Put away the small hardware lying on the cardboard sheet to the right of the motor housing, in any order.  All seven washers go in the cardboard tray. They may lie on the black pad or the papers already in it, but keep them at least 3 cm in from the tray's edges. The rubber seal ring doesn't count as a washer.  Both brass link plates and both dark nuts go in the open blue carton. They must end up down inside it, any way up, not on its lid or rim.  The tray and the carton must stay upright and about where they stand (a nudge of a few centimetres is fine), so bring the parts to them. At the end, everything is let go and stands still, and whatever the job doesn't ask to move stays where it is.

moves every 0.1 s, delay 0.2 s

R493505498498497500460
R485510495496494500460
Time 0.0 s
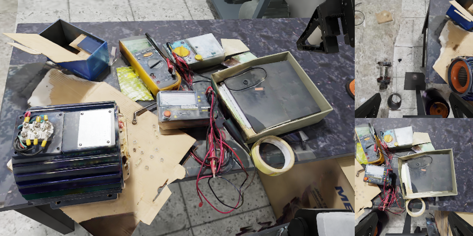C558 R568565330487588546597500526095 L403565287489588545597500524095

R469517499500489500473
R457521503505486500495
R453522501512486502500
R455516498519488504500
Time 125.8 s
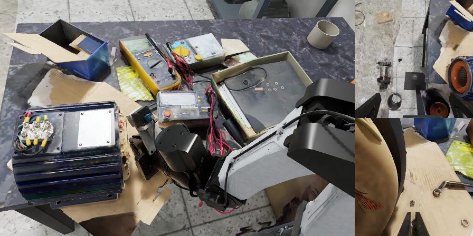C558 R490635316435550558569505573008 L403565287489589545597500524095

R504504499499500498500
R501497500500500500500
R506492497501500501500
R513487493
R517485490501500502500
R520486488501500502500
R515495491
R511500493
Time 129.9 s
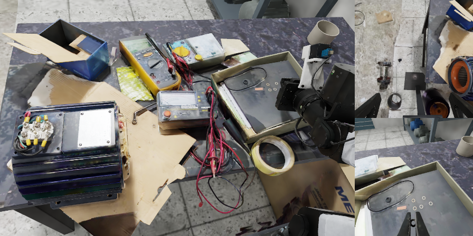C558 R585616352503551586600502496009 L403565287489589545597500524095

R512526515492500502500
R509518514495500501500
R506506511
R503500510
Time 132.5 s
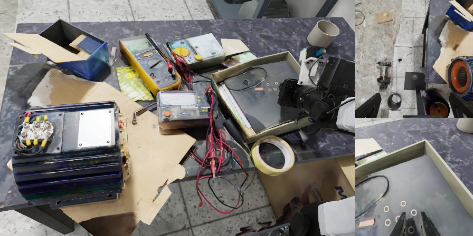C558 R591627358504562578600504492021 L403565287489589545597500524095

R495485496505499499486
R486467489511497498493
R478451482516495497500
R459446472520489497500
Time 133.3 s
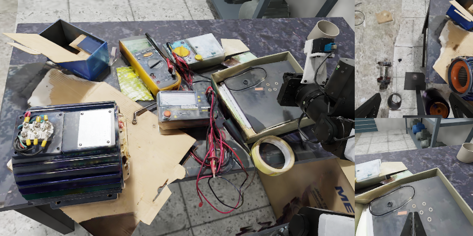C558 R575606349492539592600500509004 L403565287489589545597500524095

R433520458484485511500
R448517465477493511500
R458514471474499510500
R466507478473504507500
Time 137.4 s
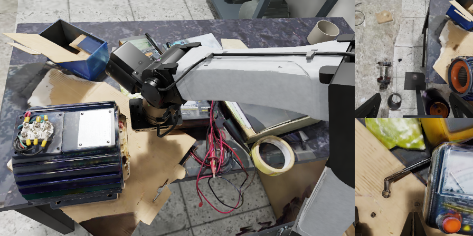C558 R501632325496597526598499519004 L403565287489589545597500524095

R503508516500504500500
R502510512499503499500
R500512504498501498500
R498512501498500498500
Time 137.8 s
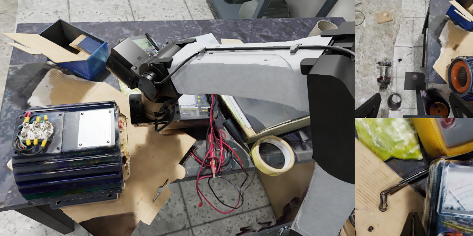C558 R502635329499597525599498515004 L403565287489589545597500524095

R498507493498498499500
R500506486498497499500
R502506479498496498500
R504506472497494498500
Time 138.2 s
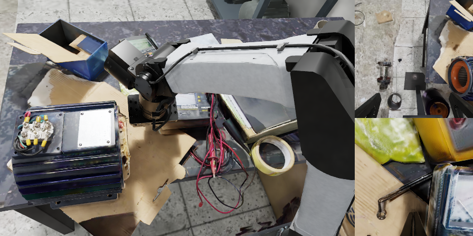C558 R501636329499597524599497515004 L403565287489589545597500524095

R507505467496494498500
R509504465495494498500
R508503468494495498500
R507503472494495499500
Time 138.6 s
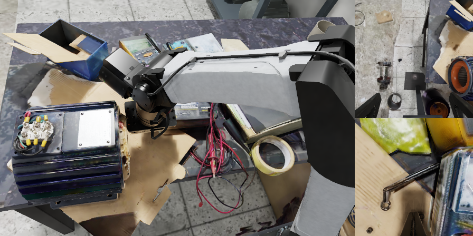C558 R500636326500596528598495519004 L403565287489589545597500524095

R506499480495497501500
R505495485496498502500
R505490490497499504500
R506484494498500505500
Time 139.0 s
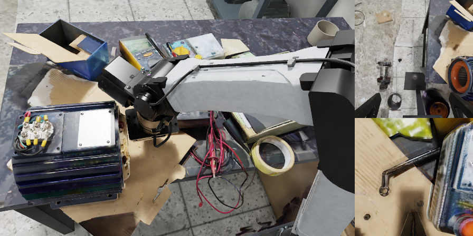C558 R501635321500596527597494522004 L403565287489589545597500524095

R502483498501498508518
R498483501504496510518
R495487501507493513510
R493488503510491515500
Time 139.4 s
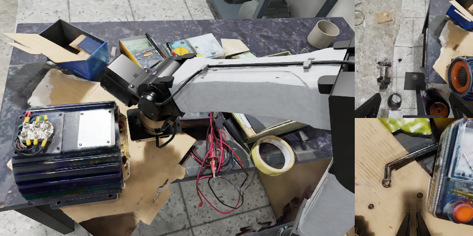C558 R502632320496596527597497523021 L403565287489589545597500524095

R493487502512488517500
R492485503514487519500
R492484503516486520500
R491483504517486520500
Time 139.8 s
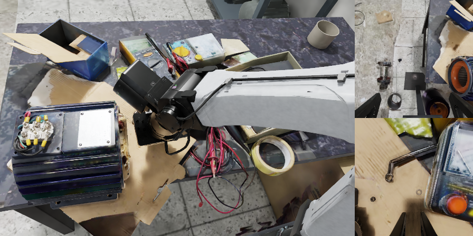C558 R503632319486593533596503529021 L403565287489589545597500524095

R490483505518487519500
R489482506519487519500
R490482506519487518500
R491481505520487517500
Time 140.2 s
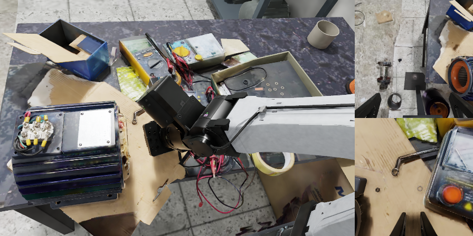C558 R504631318469584544590511542021 L403565287489589545597500524095

R491481505519487516500
R492481504519488516500
R493483504518489514500
R494484503516490512500
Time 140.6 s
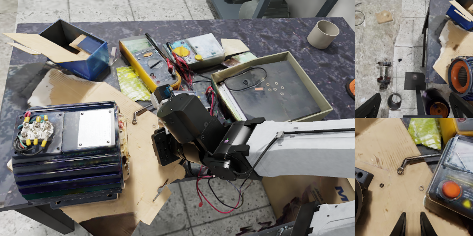C558 R505632317457574551584513553021 L403565287489589545597500524095

R495484503514492511500
R495485502512493510500
R498488501509494508500
R499490499506495506500
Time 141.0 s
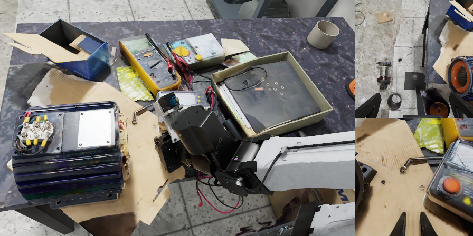C558 R506633316450567555580511559021 L403565287489589545597500524095

R499490500505496506500
R498489500504497505500
R497489501504498505500
R497488501504498505500
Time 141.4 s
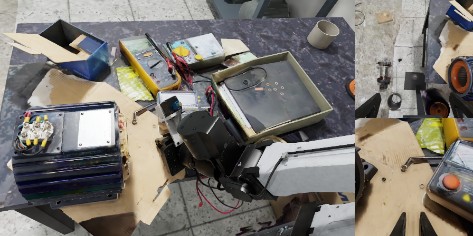C558 R507633316449566555578510561021 L403565287489589545597500524095

R497488502504498505500
R497488502504498505500
R497488502504498505500
R497488501504498505500
R497488501504498505500
R497488502504498505500
R497488502504498506500
R497488502504498506500
R497489501503498505500
R498490501503498505500
R498490501503498505500
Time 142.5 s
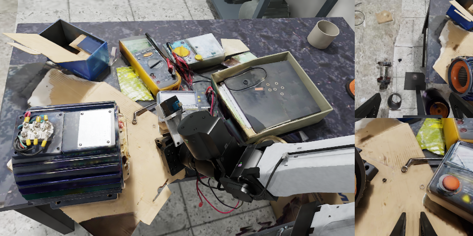C558 R506633316448565556578510561021 L403565287489589545597500524095

R498490501503498505500
R498490501503498505500
R498490501503498505500
R498490500503498505500
R498491500503498504500
R498493501502498503500
R498496500
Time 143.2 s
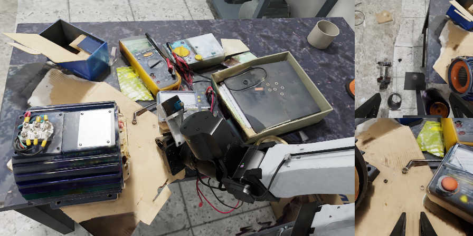C558 R506631316446563556578511562021 L403565287489589545597500524095

R499497500
R499497500
R499497500
R501500500498501500486
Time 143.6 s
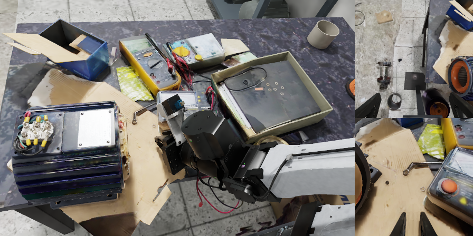C558 R506631316446562556577511562021 L403565287489589545597500524095

R502503501496502498486
R503505501492505496493
R503505502488507495500
R501501504486509494500
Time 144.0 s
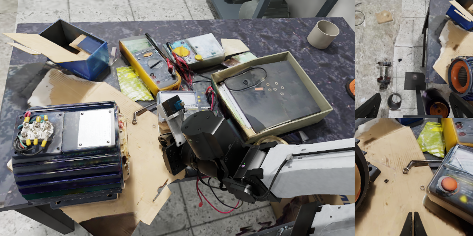C558 R507632315448565555578511562004 L403565287489589545597500524095

R502501504485511493500
R503504502483512491500
R506507501482512489500
R508510500482513486500
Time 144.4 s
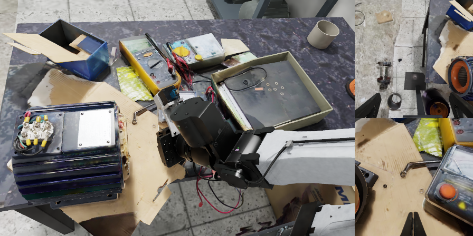C558 R505630318453571552582514555004 L403565287489589545597500524095

R510510499482513485500
R510509499482514485500
R511509499482514484500
R511508500483515483500
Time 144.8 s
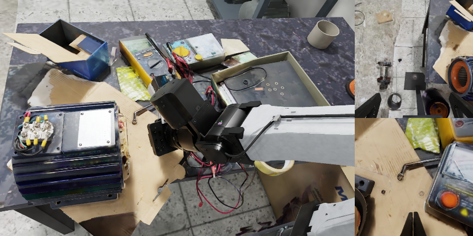C558 R503629319464582544588514544004 L403565287489589545597500524095

R511507500484515483500
R510506501486514484500
R510506501487513485500
R509506502489511486500
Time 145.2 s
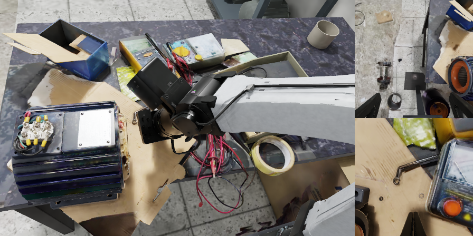C558 R501629321480592534595509531004 L403565287489589545597500524095

R508506503491509488500
R506506505494507491500
R505507507496506493500
R505506505498504494500
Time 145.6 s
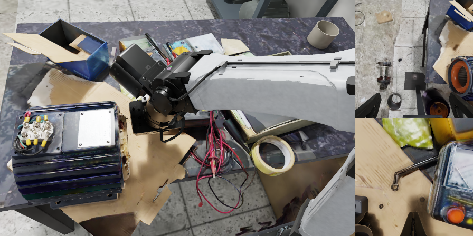C558 R500630323490595528597504523004 L403565287489589545597500524095

R506505503498503495500
R507504500499502495500
R506503500499502496500
R506503501499502496500
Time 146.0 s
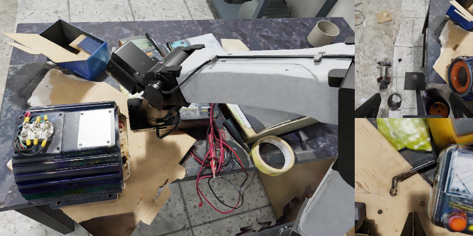C558 R500631324492596527598503521004 L403565287489589545597500524095

R506503501499502496500
R506503501499502496500
R506503501499502496500
R506503501499502496500
R505503501499502497500
R504502500
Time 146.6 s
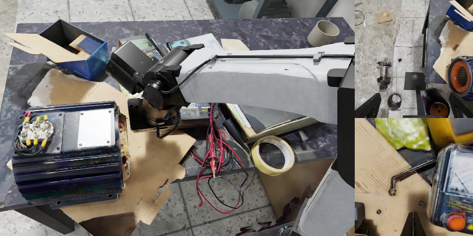C558 R500631324493596527598501521004 L403565287489589545597500524095

R502501500
hold
hold
hold
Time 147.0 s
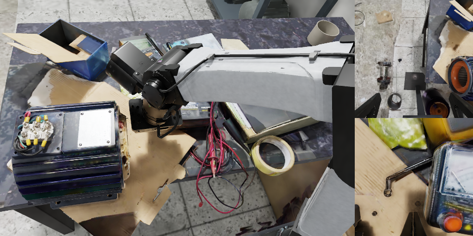C558 R501631324495596526598500520004 L403565287489589545597500524095

R501501508500502500500
R502502515500504500500
R503504518500505499500
R503506517500504499500
R502509509499502498500
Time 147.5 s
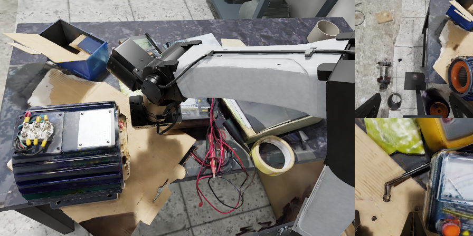C558 R502632328496596526599500516004 L403565287489589545597500524095

R502512504498501498500
R500514499497500497500
R500515496497499497500
R499511490497497497500
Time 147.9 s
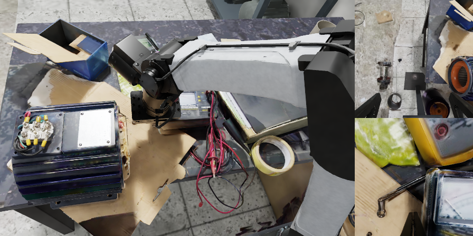C558 R502634331498597525599498514003 L403565287489589545597500524095

R499506483498496498500
R500506476498494497500
R503505469497493497500
R505505464496493497500
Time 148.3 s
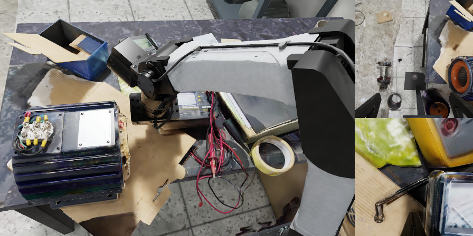C558 R502636331500597526599496515003 L403565287489589545597500524095

R507504461495493498500
R507504466494494498500
R508503471494495498500
R507499480496497500500
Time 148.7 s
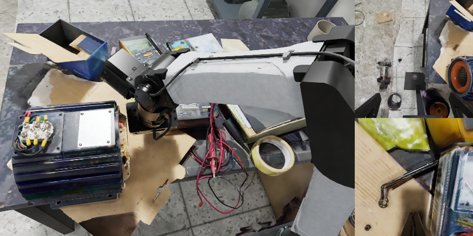C558 R501636325499596527598495520003 L403565287489589545597500524095

R508495485497498501500
R508489489498499502500
R507484493499500504500
R501483496502498507518
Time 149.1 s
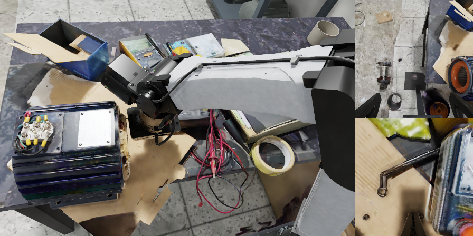C558 R503635322500597525598495521003 L403565287489589545597500524095

R496485497504495510518
R494488498507492512510
R491489499510490515500
R491488499512488517500
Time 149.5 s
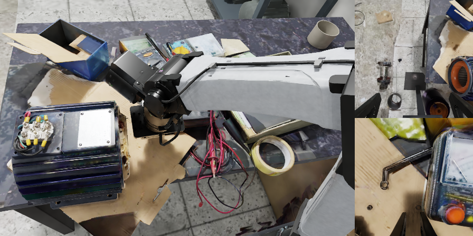C558 R503632321494596529597499523021 L403565287489589545597500524095

R490485500514486519500
R490484500516485519500
R489484501517485519500
R489484501518485518500
